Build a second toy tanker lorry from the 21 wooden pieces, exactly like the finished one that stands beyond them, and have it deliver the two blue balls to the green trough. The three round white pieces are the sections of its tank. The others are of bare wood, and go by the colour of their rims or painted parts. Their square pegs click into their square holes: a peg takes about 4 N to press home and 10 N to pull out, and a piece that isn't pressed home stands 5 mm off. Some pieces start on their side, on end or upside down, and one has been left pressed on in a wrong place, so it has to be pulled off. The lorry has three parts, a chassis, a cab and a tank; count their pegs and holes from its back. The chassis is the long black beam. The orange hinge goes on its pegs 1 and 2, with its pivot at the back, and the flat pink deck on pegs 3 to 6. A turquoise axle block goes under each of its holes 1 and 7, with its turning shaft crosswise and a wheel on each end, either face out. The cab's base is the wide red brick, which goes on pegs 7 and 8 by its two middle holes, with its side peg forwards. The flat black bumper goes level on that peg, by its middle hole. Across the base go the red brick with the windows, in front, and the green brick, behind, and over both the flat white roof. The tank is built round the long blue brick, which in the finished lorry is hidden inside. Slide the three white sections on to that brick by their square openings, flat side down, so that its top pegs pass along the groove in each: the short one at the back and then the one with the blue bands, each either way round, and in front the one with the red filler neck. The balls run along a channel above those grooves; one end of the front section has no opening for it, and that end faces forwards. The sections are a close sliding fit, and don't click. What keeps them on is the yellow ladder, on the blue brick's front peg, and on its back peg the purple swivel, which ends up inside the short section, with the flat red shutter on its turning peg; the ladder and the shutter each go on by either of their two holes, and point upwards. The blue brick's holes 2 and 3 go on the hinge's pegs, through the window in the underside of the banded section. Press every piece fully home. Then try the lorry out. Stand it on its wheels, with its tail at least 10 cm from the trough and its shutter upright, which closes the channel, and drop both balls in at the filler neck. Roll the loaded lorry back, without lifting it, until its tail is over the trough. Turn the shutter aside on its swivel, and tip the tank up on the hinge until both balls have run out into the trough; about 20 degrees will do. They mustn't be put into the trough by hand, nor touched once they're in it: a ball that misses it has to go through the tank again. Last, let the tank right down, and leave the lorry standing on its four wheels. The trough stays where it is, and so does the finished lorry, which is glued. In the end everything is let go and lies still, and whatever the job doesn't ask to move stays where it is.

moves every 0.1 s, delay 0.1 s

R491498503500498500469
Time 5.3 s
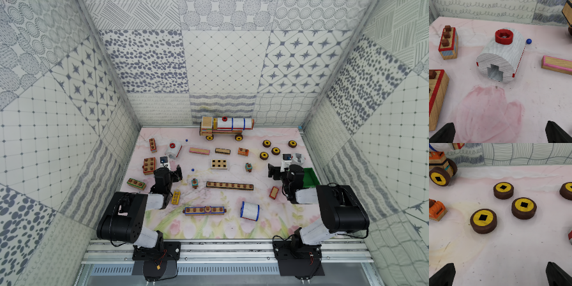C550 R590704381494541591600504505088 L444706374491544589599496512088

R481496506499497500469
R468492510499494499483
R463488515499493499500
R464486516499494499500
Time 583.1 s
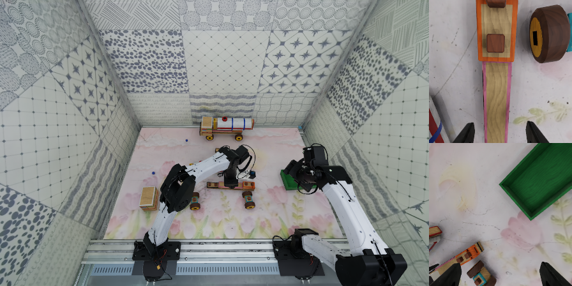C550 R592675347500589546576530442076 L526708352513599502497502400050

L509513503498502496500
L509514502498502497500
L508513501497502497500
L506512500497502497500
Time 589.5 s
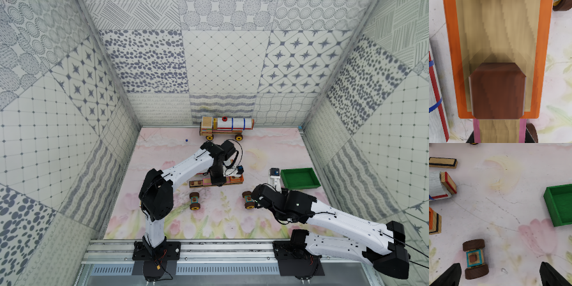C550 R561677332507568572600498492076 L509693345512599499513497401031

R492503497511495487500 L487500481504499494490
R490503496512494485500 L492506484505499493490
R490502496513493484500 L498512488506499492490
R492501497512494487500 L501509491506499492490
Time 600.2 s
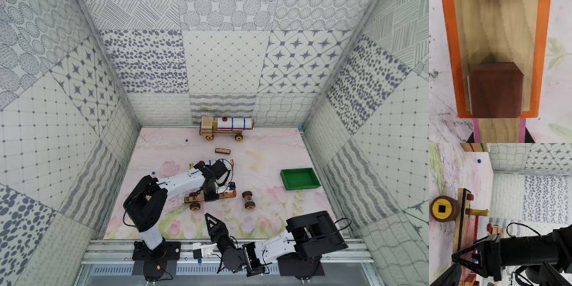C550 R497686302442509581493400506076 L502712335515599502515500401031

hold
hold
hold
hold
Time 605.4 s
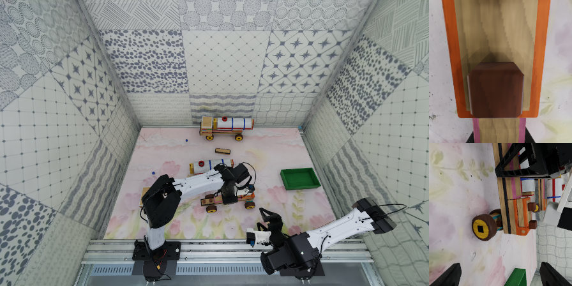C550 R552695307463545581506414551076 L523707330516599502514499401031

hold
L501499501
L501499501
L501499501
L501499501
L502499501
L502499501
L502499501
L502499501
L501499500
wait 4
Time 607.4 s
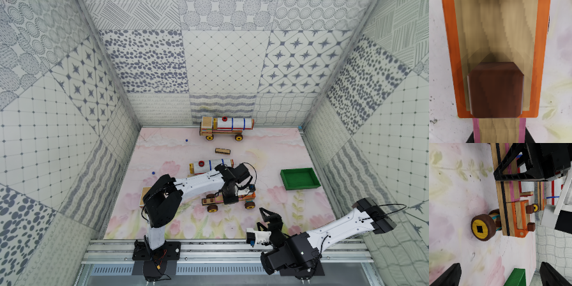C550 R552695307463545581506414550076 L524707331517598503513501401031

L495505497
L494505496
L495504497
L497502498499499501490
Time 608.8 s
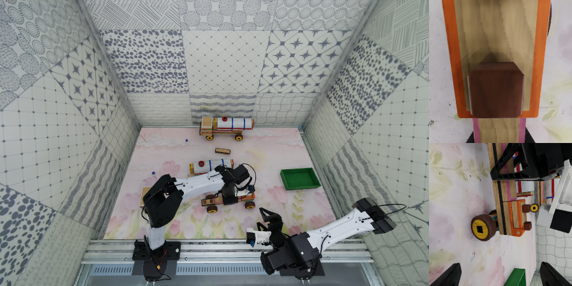C550 R552695307463545581506414550076 L524709330517599503513500401031

L496502498
L496502498
L496502498
L496502498
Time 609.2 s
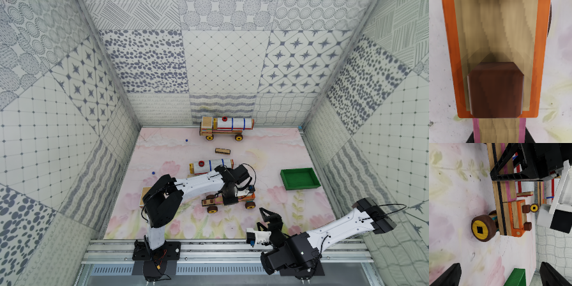C550 R552695307463545581506414550076 L524709330518598503514500401031

L496501499
L497501499
L498497500500501500490
L498493500501501499490
L498494500
L499495500
L502495501
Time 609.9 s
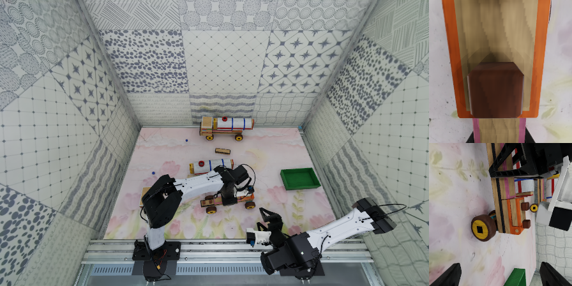C550 R552695307463545581506414550076 L522709330516599502514500401031

L505494502501501498490
L506493503501501497490
L506493503501501497490
L507493503502501497490
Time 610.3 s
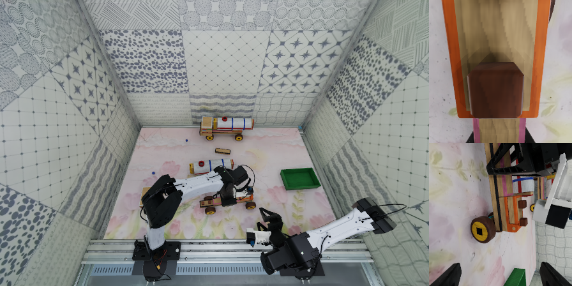C550 R552695307463545581506414550076 L521710329515599502514500401031

L507493502501501497490
L506493503501501497490
L506493504501501497490
L505494502
L504496501
L502498500
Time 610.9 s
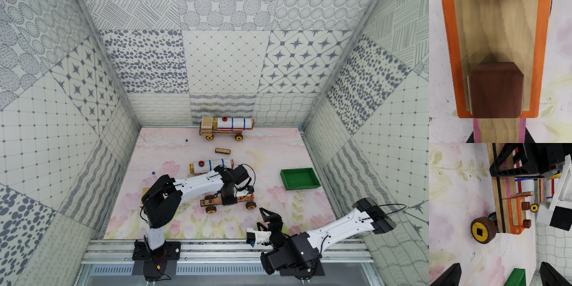C550 R552695307463545581506414550076 L522708330516599502513500401031

L502498501
L502499501
L502499501
hold
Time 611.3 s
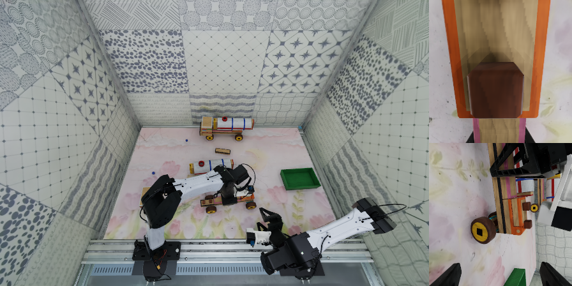C550 R552695307463545581506414550076 L523708330517599502513500401031

hold
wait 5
R501499494499501501500 L500492500501500499490
R502498488 L499485500502500498490
R502496489495508506500 L492475499
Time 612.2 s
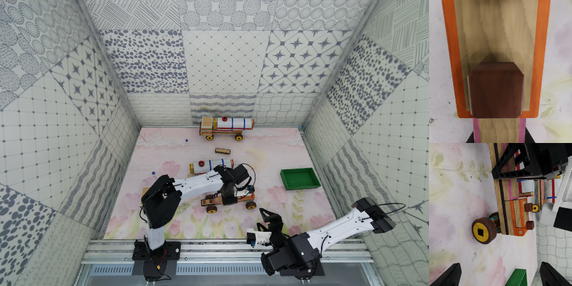C550 R552695306462545581506414551076 L523707330518598503513501401031

R502494494492515510500 L485468498
R503494498488521515500 L470478495499500502490
R504497498487522515500 L458491494497500504490
R505499499489517511500 L463504493496500506490
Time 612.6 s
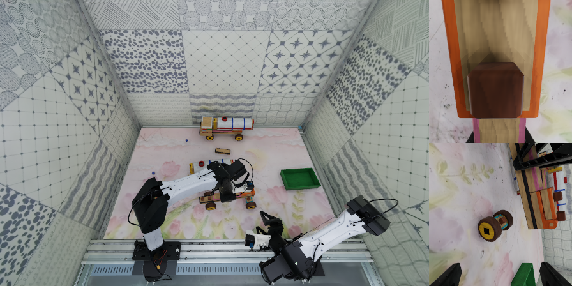C550 R551694303467546582518418554076 L521697331523597506513503401031

R505501500490516510500 L460520490495501507490
R504501500490517510500 L461530489496502507490
R503500500491515508500 L466528489496502505490
R502500500491517510500 L473522494498501503490
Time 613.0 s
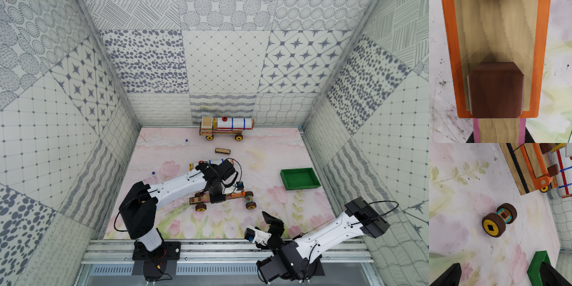C550 R552695303474550582535425557076 L509699329519598504514501401031

R502501501490518511500 L482518497
R502502502489521512500 L487516496
R501503502489522513500 L491513496498501502490
R501504502489522513500 L496510497498501502490
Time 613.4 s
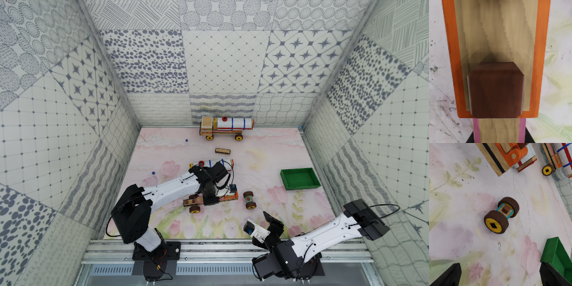C550 R551695304482555582553435555076 L503702328519598504513502401031

R500504502489523514500 L496509497498501502490
R499505502489523514500 L496509497498501502490
R498505503490523515500 L496509496498500502490
R497507504490523515500 L495509496498500503490
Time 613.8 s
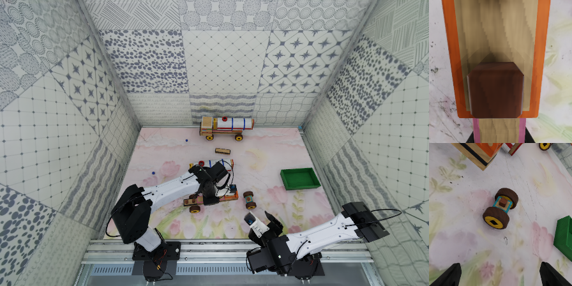C550 R552696306493561579574450545076 L503702328519598504512502401031

R496508504491523515500 L496508496498500502490
R495508505491523516500 L497506498
R494509506491523516500 L498505499
R494509508492523516500 L499503500
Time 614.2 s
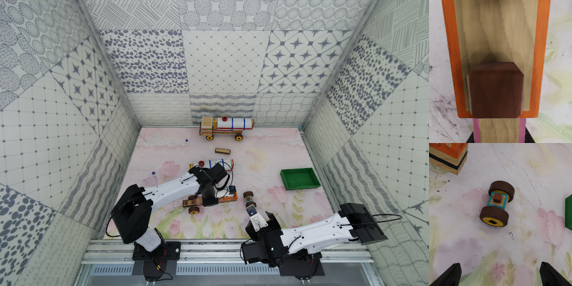C550 R552698308501565576587462532076 L502704327518598503512501401031

R493511509492523516500
R491513513494516512500
R489514515496510508500
R488514515497504505500
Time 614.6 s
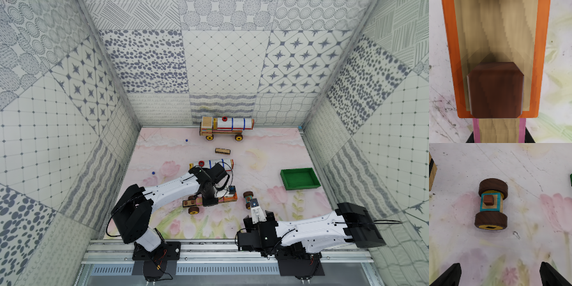C550 R551701313508569572596475514076 L502704327518598503512501401031

R490514513497500502500
R494512509
R495511507498498499500
R496510506498498498500
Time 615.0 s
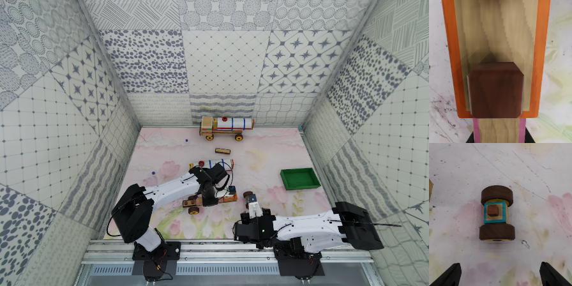C550 R549704317507570571597480511076 L502704327518598503512500401031

R498510507498499498500
R499510507498499498500
R499510507498499498500
R498510507498498498500
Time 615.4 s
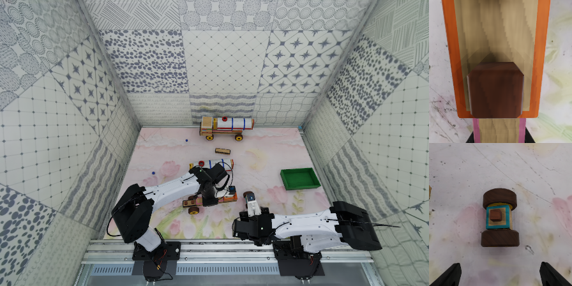C550 R548706319507570571597480511076 L502704327518598503512500401031

R499508504498498498500
R499506502498498498500
R499505500498499498500
R500504500498499498500
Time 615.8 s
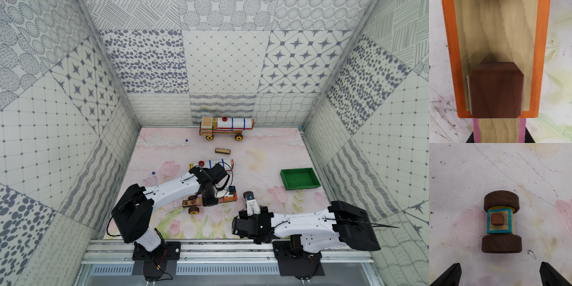C550 R547707320506570571597480511076 L502704327518598503512500401031

R501504500498499498500
R501503500
R501503500
R501503500
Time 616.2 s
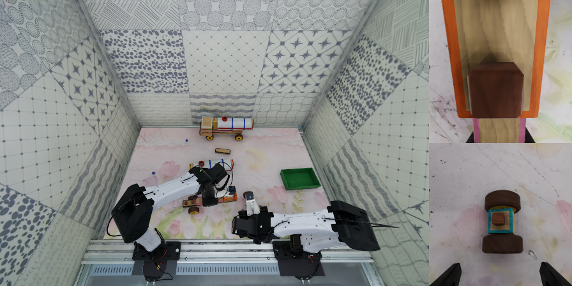C550 R547707321506571571597479512076 L502704327518598503512500401031

R501502500
hold
hold
hold
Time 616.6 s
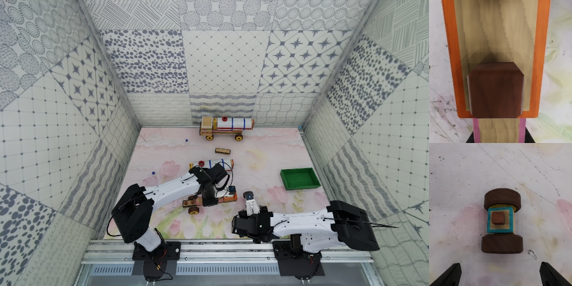C550 R548708320507571570597478513076 L502704327518598503512500401031

hold
R501505505
R501510510
R501514513
R498513512500500500500
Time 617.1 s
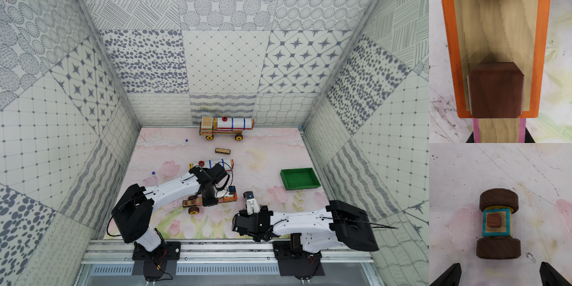C550 R550711323509571569597477511076 L502704327518598503512500401031

R495510511
R494508509
R495506507
R496506506
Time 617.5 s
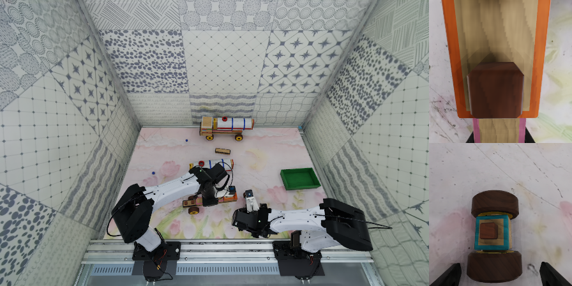C550 R550714326510571569596476511076 L502704327518598503512500401031

R496506507
R497506507
R496505506
R496502503
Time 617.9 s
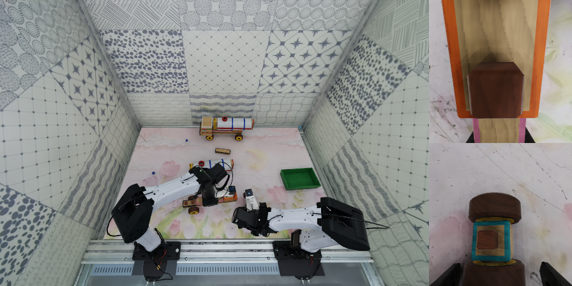C550 R550716327510572569596476511076 L502704327518598503512500401031

R496500502
R497500501
R497500501
R498500500
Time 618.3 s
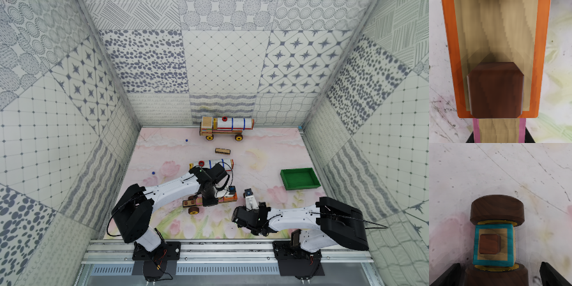C550 R550717328509571569596476512076 L502704327518598503512500401031

hold
hold
hold
R499500500500500500460
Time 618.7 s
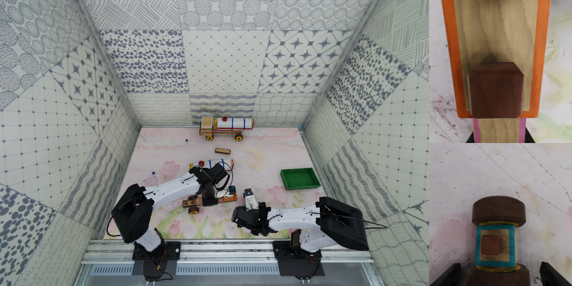C550 R549717328509571570597477512076 L502704327518598503512500401031

R499500500500500500460
R499500500500500500460
R500500500500500500460
R500500500500500500460
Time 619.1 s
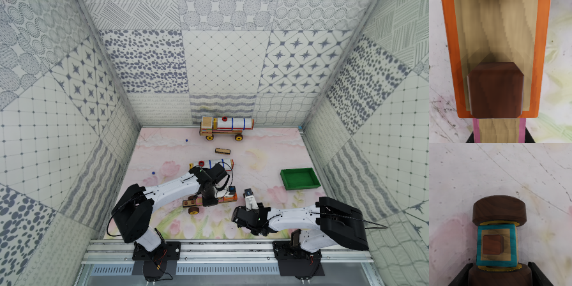C550 R549717328509571569597477512051 L502704327518598503512500401031

R500500500500500500460
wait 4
R500500501499500506490
R501500501499500513490
R502500501498500518490
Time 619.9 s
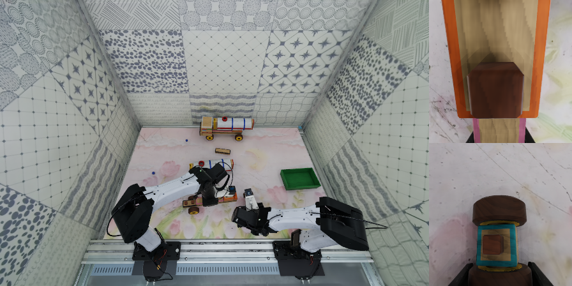C550 R549717328507572570597479512051 L502704327518598503512500401031

R502500500497500520490
R500500500497499521490
R498500500497498521490
R498500500497497521490
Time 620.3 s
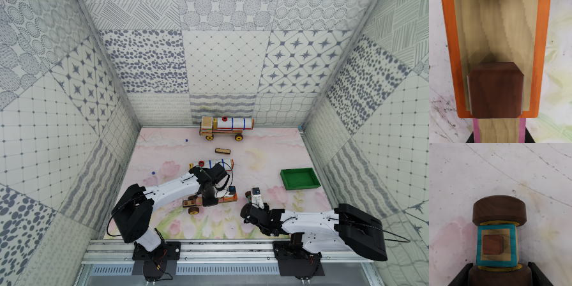C550 R552717329494573568600500510051 L502704327518598503512500401031

R497500500497497521490
R496500499497497515490
R494500498498497508490
R494500498499497504490
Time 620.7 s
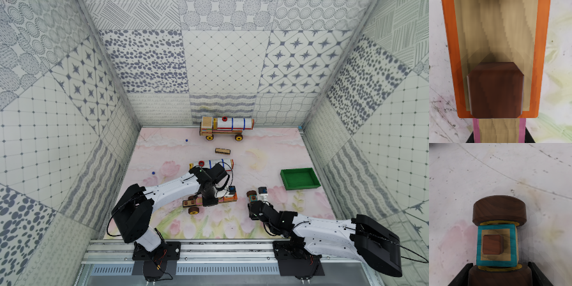C550 R553716329481572566598518509051 L502704327518598503512500401031

R494500498499497503490
R495500498499497503490
R495500498499497502490
R496500499
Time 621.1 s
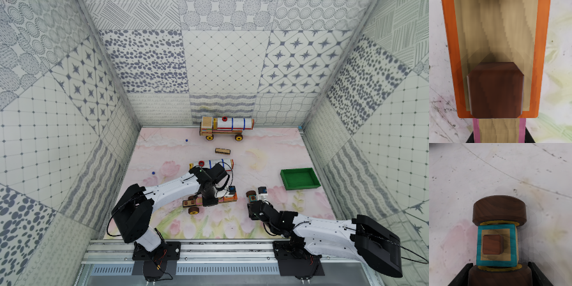C550 R552716329479572566598519510051 L502704327518598503512500401031

R497500499
hold
hold
hold
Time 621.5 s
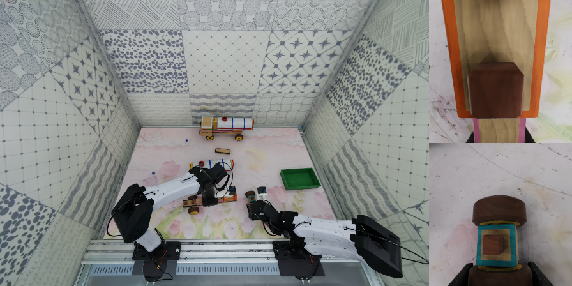C550 R551716329477573565597520512051 L502704327518598503512500401031

hold
R501500500500501500526
R501500500500501500526
R501500500500501500523
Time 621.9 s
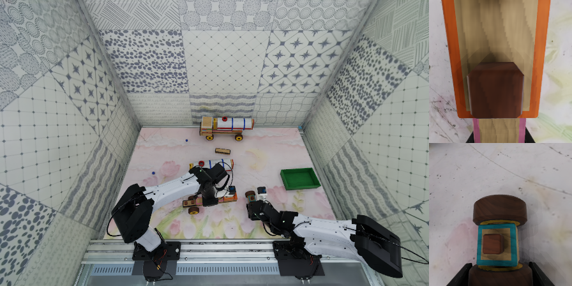C550 R551717328477573564597520512064 L502704327518598503512500401031

R501498502
R501498502
R501498502
R501498502
R501498502
R501498502
R501498502
R501498502
R500498502
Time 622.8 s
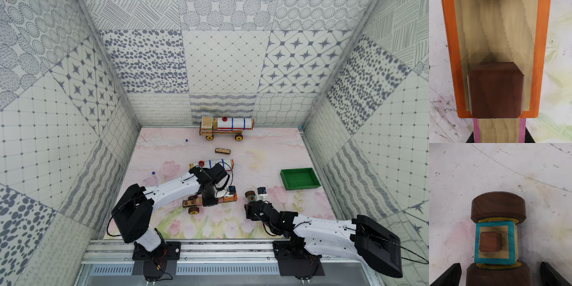C550 R551717328477573564597520512076 L502704327518598503512500401031

R499498501
R499498501
R499498501
R498498501
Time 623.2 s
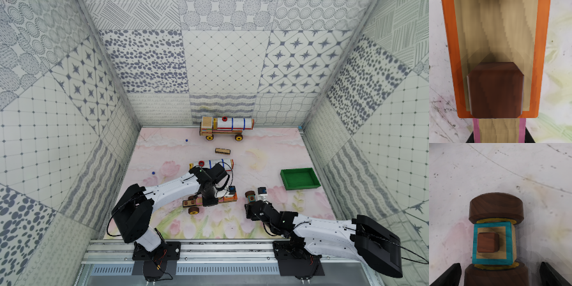C550 R552717328478573565597520511076 L502704327518598503512500401031

R498498501
R498498501
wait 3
R502491496501499502500
R504483493502499503500
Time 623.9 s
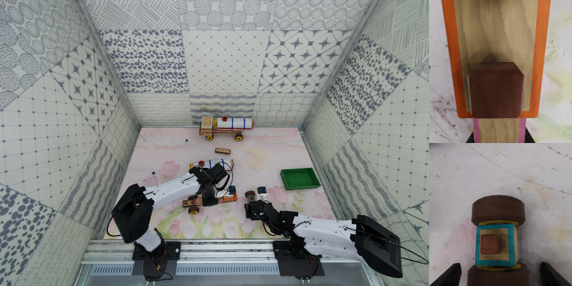C550 R551716329477573565597520511076 L502704327518598503512500401031

R507471489503499505500
R511468485502499505500
R513476485501497498500
R514487487500495490500
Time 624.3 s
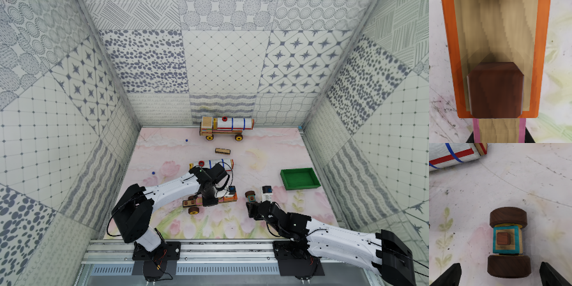C550 R552704327469566569594530514076 L502704327518598503512500401031

R512498488500493483500
R511502489501490479500
R508501491502488479500
R507500493504488479500
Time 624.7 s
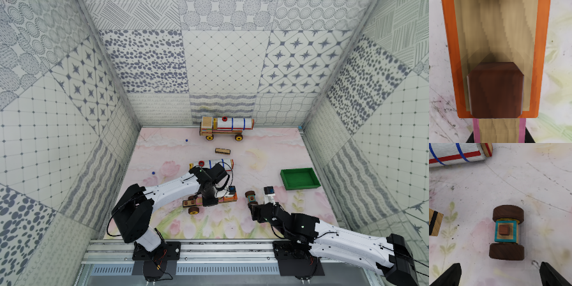C550 R554701323471568568596520521076 L502704327518598503512500401031

R506499494505487479500
R505499494506487479500
R505498495506487480500
R505498495506487480500
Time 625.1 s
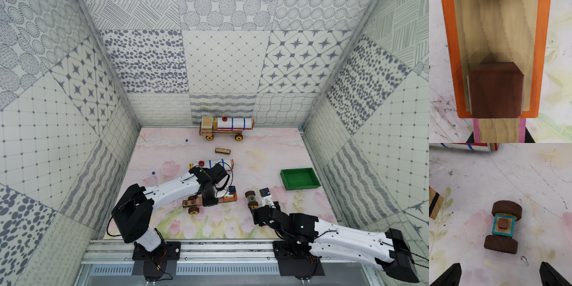C550 R554700321476570568594500534076 L502704327518598503512500401031

R505498495507487481500
R505498495508487481500
R504498495508486481500
R504498495508487481500
